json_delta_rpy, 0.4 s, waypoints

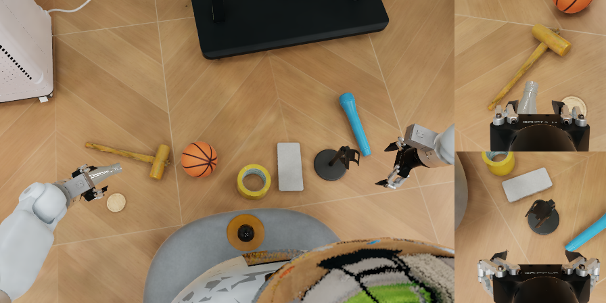R 330 -410 213, 12 23 -97, 88 -47 0, 102. L 429 404 113, 43 -18 -88, -86 -38 -34, 61. Camera 75 57 1244, 33 -4 -94, -12 -99 0

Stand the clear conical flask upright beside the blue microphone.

{"right": {"rotation": {"roll": 0.1, "pitch": -0.1, "yaw": 0.1}}, "left": {"position": {"x": 22.2, "y": 2.7, "z": -14.7}, "rotation": {"roll": 3.6, "pitch": 1.0, "yaw": -10.5}}}
